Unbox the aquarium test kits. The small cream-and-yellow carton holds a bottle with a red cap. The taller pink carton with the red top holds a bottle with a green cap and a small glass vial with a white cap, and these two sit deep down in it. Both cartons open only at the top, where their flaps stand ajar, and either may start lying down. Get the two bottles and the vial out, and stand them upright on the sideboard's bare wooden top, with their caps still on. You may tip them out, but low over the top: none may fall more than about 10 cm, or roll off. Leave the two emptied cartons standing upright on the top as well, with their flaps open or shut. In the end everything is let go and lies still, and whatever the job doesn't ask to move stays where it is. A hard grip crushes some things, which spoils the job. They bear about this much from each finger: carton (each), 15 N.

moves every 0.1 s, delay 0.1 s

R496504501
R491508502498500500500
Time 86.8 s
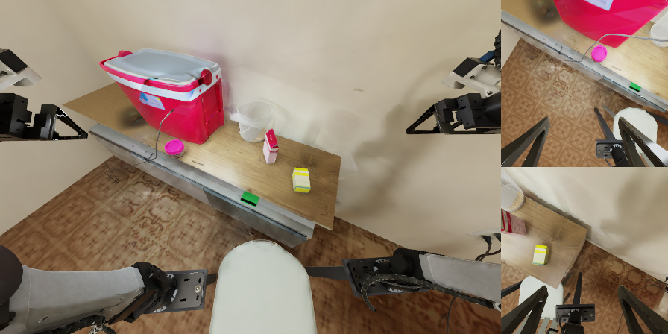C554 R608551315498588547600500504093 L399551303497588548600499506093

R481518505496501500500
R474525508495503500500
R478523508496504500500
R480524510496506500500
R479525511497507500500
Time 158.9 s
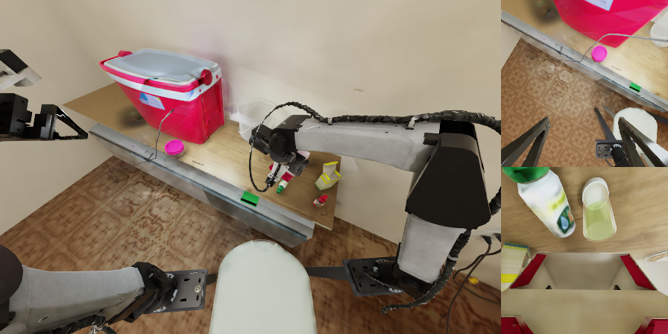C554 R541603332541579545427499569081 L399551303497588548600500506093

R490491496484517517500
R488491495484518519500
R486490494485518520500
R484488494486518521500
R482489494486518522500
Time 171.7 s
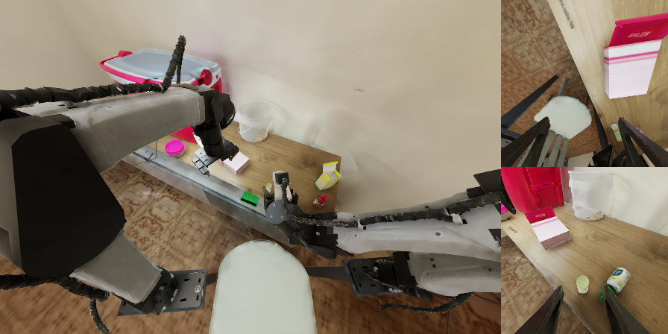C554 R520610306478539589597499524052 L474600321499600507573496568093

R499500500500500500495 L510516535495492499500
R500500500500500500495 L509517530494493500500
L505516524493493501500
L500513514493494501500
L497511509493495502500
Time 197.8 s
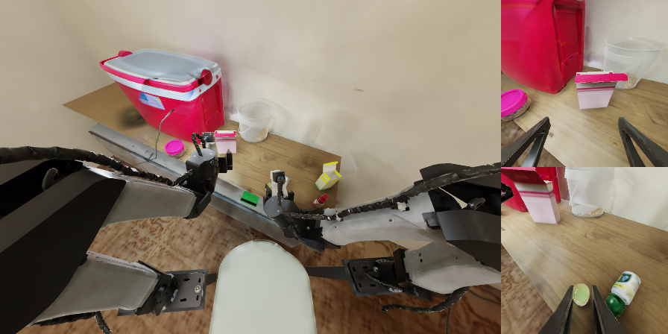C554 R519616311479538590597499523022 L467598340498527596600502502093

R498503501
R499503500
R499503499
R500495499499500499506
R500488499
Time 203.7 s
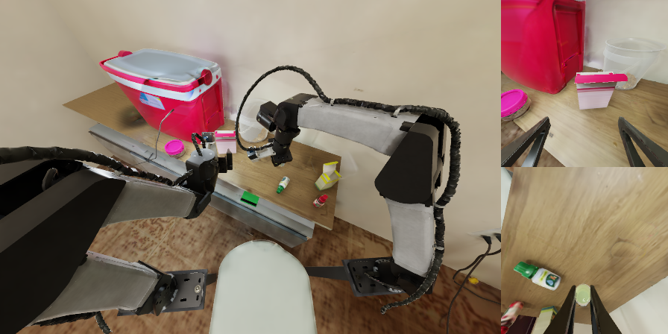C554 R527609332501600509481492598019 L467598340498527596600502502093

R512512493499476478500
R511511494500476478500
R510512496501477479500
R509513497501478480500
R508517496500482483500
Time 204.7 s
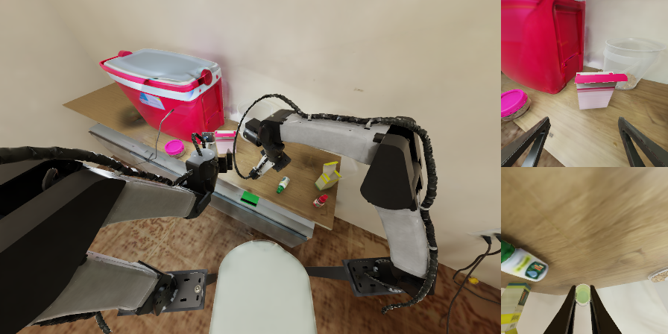C554 R530614334527592527441494581019 L467598340498527596600502502093

R502525492495497496500
R503525490494497495500
R502522490494498496500
R503520490494498496500
R504519488494498495500
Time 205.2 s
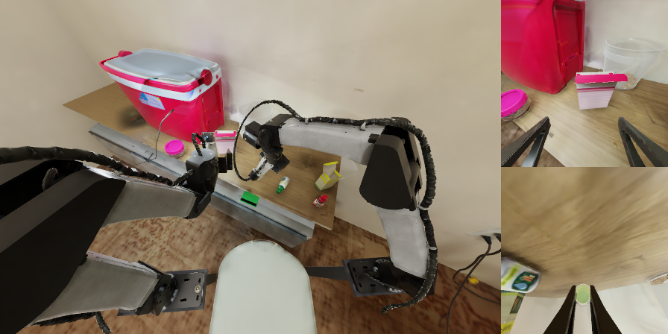C554 R529617335527592529440492580019 L467598340498527596600502502093

R505518488493498495500
R504516488493498495500
R504516488493498495500
R504516488493498495523
R504514489494499495523
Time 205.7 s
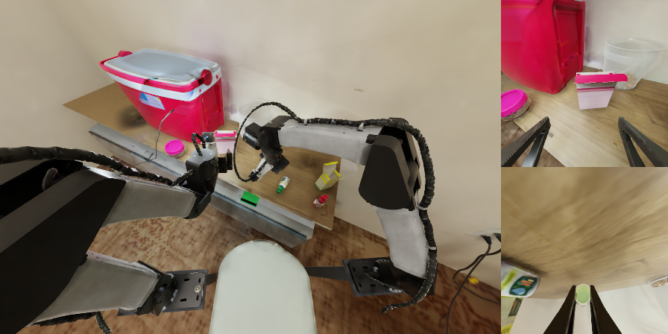C554 R529618335527592528440494579023 L467598340498527596600502502093

R504508491495499497514
R502503494497500499500
R501500497
R501500498
R500492498
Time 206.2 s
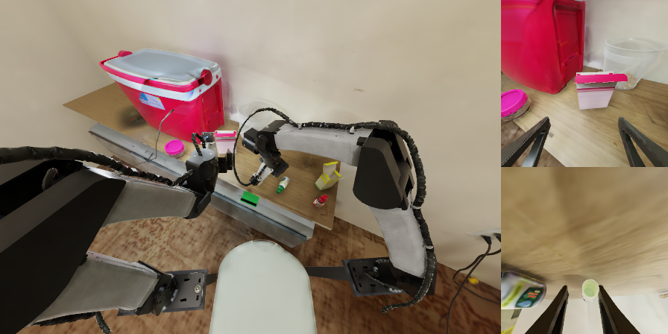C554 R530621333531592525438499579041 L467598340498527596600502502093

R500484498
R502474493500496500500
R502464490501492501500
R503461483502487503500
R503461479503485504500
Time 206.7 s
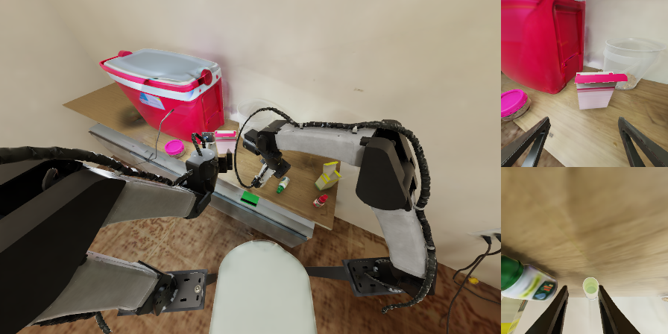C554 R533619329533592523435504576041 L467598340498527596600502502093

R501467481504486504500
R497478488505487505500
R496487492504489505500
R497490494504491504500
R495488498505493505500
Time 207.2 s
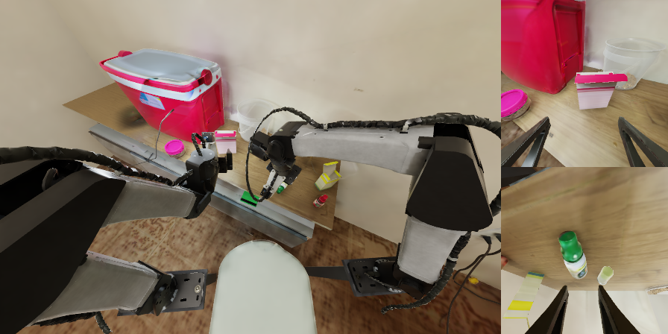C554 R536613320529592526424506564041 L467598340498527596600502502093

R494487499505493506500
R494486500505495506500
R494486500505495506508
R494487499505495506508
R495488499505495505505
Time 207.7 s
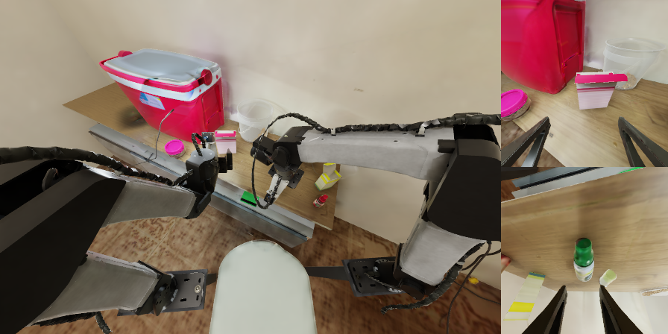C554 R537613317527592528419506559046 L467598340498527596600502502093

R494488502505497505500
R492487505505498505500
R493487506505499505500
R494487506504499505500
R494487505504500505500
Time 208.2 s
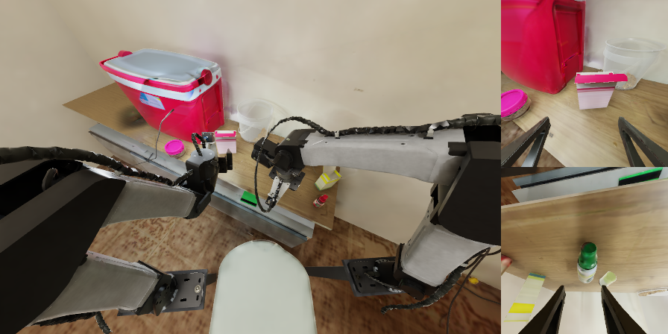C554 R537613316525592530417505556048 L467598340498527596600502502093

R495489505504500504500
R497492503503500503500
R498497502
hold
hold
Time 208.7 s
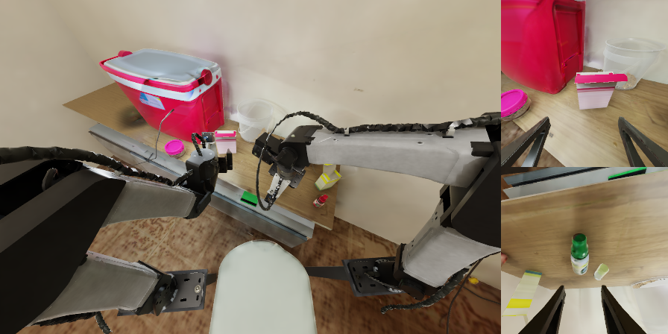C554 R535610317521592533417499556048 L467598340498527596600502502093

hold
hold
R502510498500502499500
R502519497500503499500
R502525497500503499500
R501529499500503499500
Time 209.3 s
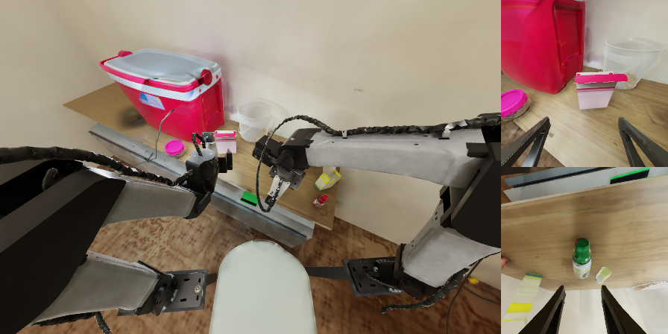C554 R536612316521592533417499556048 L467598340498527596600502502093

R500528501500503500500
R500529502
R500524501
R500520501
R500515501
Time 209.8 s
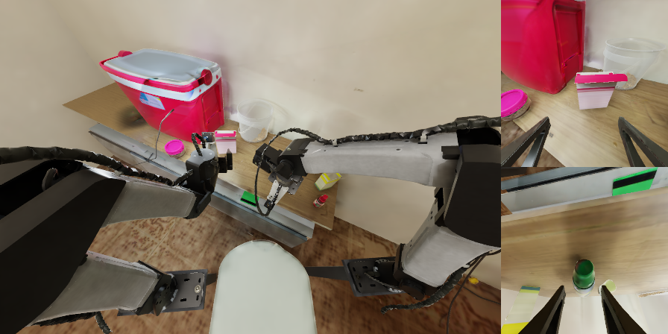C554 R536619316521592533418498557048 L467598340498527596600502502093

R501513501
R502512500499502498500
R502512499499502497500
R503512499498502497500
R503512499498502497500
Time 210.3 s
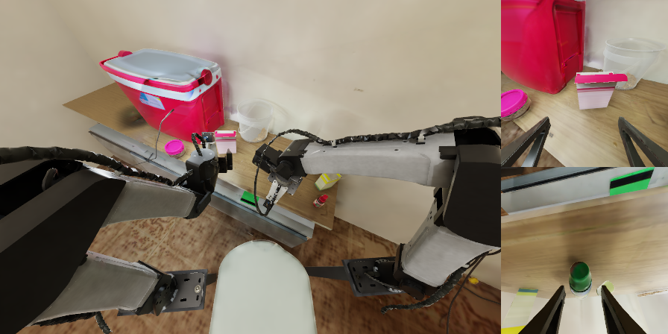C554 R535619316520592534418497557048 L467598340498527596600502502093

R502509500499502498474
R501504501500501499474
R500499501501501500485
hold
hold
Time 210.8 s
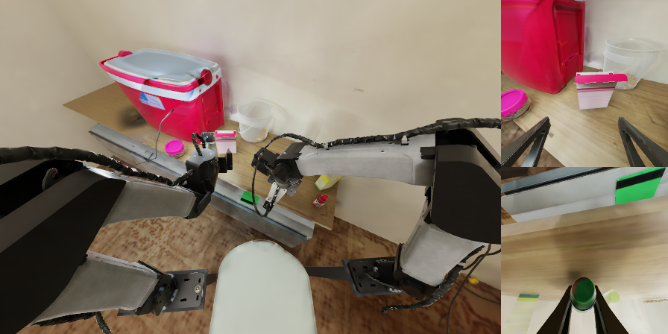C554 R536622315523592532419500559027 L467598340498527596600502502093

hold
R499493501500499500506
R499487501
R499482501
R499479501
R500481500
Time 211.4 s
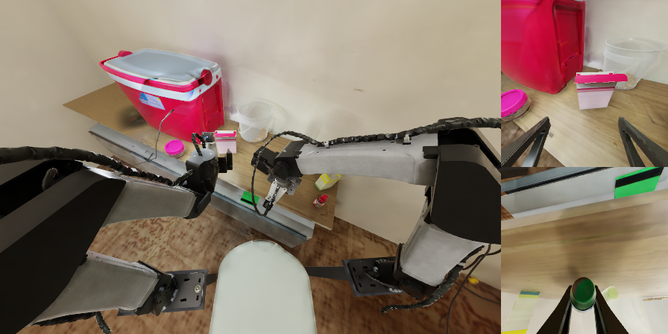C554 R536621316523592532419500559027 L467598340498527596600502502093

R501482500
R500485500
R499485500
R498485501
R498486501
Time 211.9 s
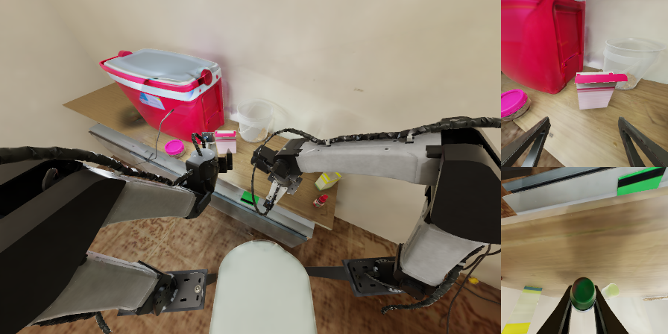C554 R536620315525592531419502559027 L467598340498527596600502502093

R498486502502500503500
R497486502502500503500
R497487502502500503500
R498491501
R500496500
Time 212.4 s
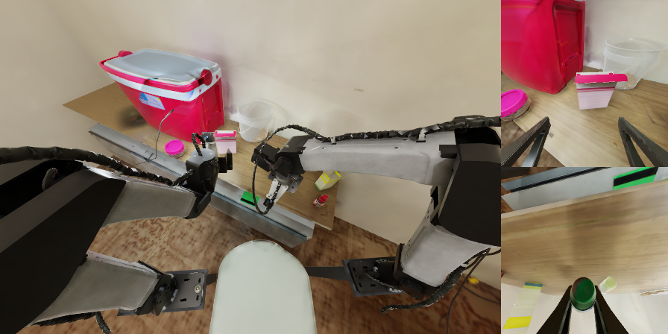C554 R536616316523592532419500559027 L467598340498527596600502502093

hold
R501502499
R500502500
R500502500
R500502500
R500502499
R500502500
R500502500
R500502500
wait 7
R500501501498501501500
R500501502497503502500
R497499503493506505500
R494499503489508508500
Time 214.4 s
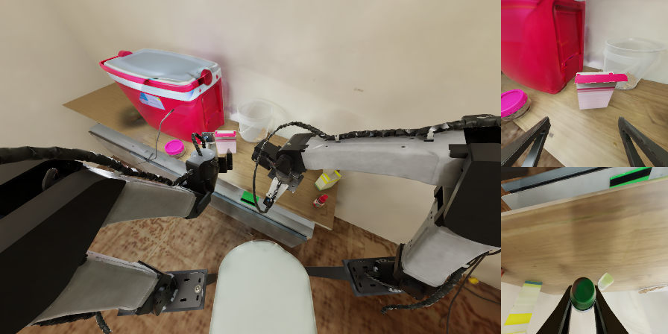C554 R535615316521592532420498559027 L467598340498527596600502502093

R491499504485512511500
R489499502482514513500
R486500500480515515500
R485500498480515516500
R483501498480515517500
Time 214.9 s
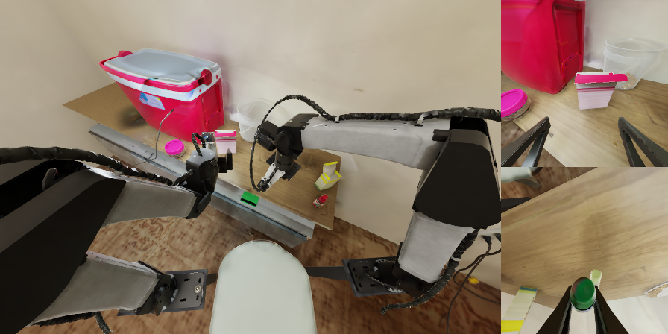C554 R531612322510598516430495571027 L467598340498527596600502502093

R480500498480515518500
R477500500481515520500
R475499501481515521500
R473499502482515522500
R471498504483516522500
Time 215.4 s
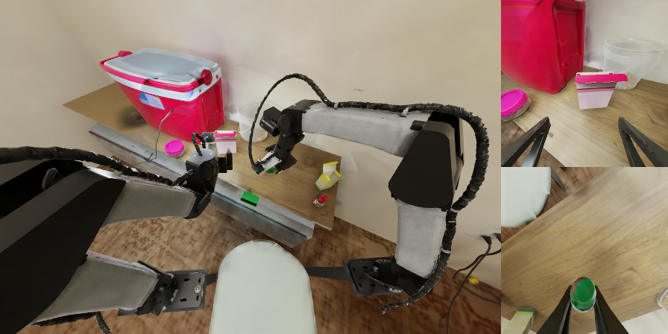C554 R525611326488599498445496584027 L467598340498527596600502502093

R470496505484516523500
R468493508485516525500
R466490510487516526500
R465488512489516527500
R464487513490516528500
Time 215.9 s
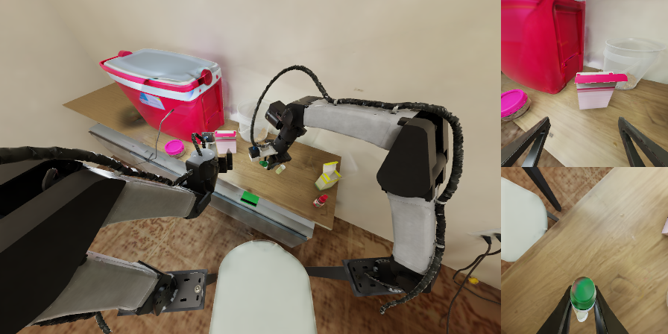C554 R517610330463592488464498593027 L467598340498527596600502502093

R465488513491516528500
R468488512491515529500
R469483513493515529500
R469475515497515530500
R470467516500515531500
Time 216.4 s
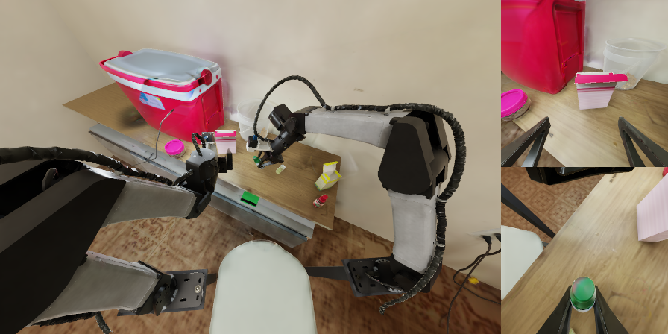C554 R509613334439578488485503599027 L467598340498527596600502502093

R471461517503514532500
R473458518505514532500
R475461517506512530500
R476465514506511529500
R479470512507508525500
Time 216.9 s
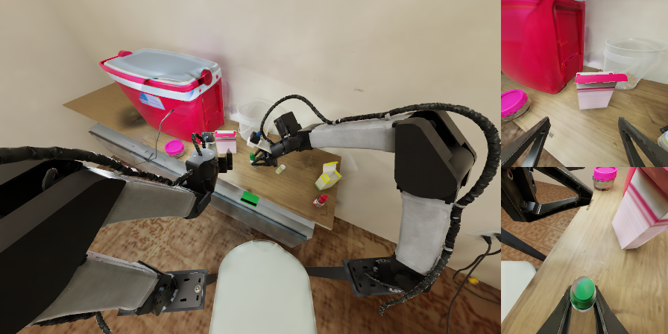C554 R503612336420560500504504600027 L467598340498527596600502502093

R483474511507506522500
R486478510508503518500
R489486506507501515500
R491496503505500511500
R493506500504499508500
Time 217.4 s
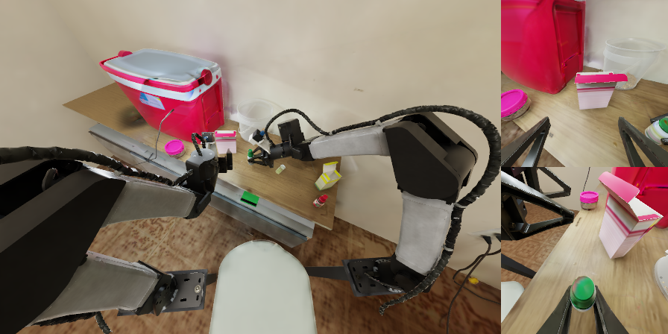C554 R500611340412546511513502599027 L467598340498527596600502502093

R494513499502498506500
R496516497502498505500
R496513497502498505500
R496509497502498505500
R495504498502497505500
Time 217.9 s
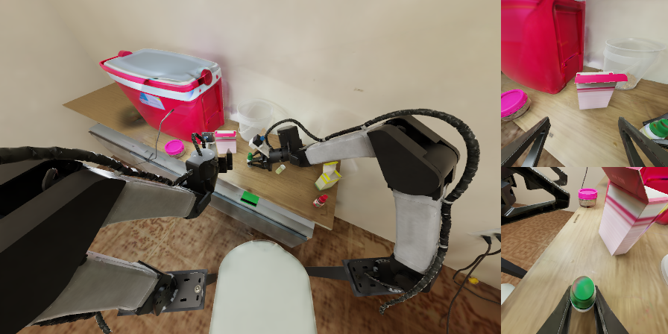C554 R500617340411544512514501599027 L467598340498527596600502502093

R496502497502497505500
R497502497501498504500
R497503496501498503500
R498503496501498503500
R498503496501498503500
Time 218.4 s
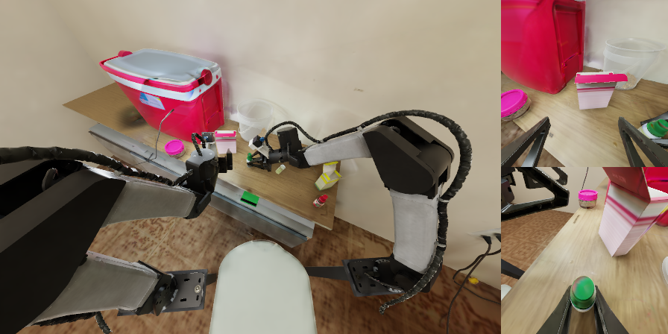C554 R499617341410542512513500599027 L467598340498527596600502502093

R498503496500498503500
R498503496500498503500
R498503496500498502522
R499502496500499501522
R499501497499499501514
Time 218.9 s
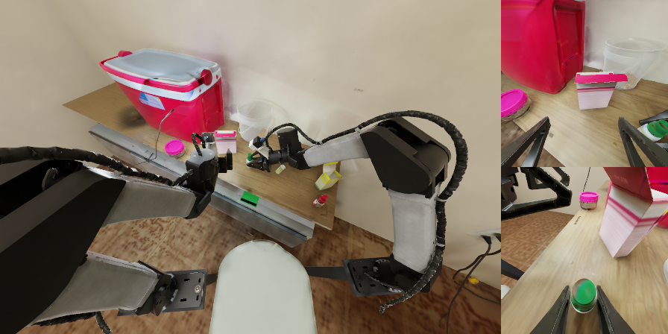C554 R499618340409541511512499599042 L467598340498527596600502502093

R499498499
R498497500
R498498501
R510489500500501498500
R521481499498502497500
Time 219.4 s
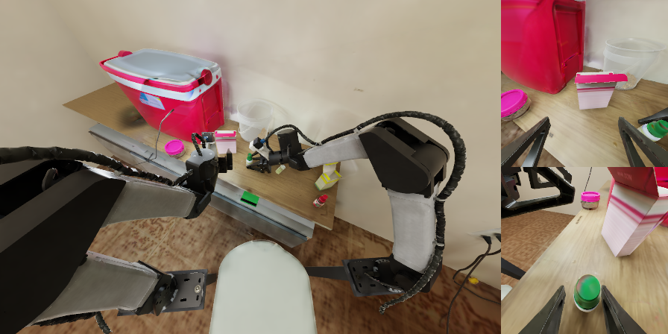C554 R499618339409540510512500599048 L467598340498527596600502502093

R530476496495503492500
R534467495493503489500
R535465495492504485500
R535474491488504481500
R535484490486505477500
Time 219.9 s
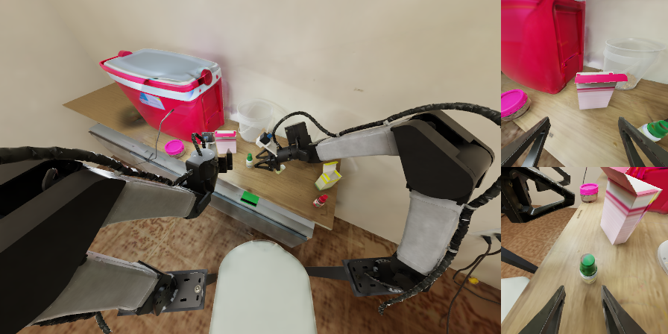C554 R508612337414550508515509598048 L467598340498527596600502502093

R537490489484506475500
R537493488485506475500
R537492488486506477500
R531490490490504481493
R525489492493503485493
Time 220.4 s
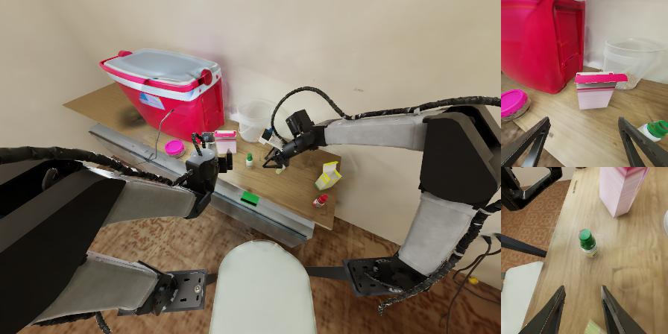C554 R517611334429571501524524594047 L467598340498527596600502502093

R519488495484516490500
R514489497475530493500
R511488499466543495500
R509487502462549496500
R508486503461553497500
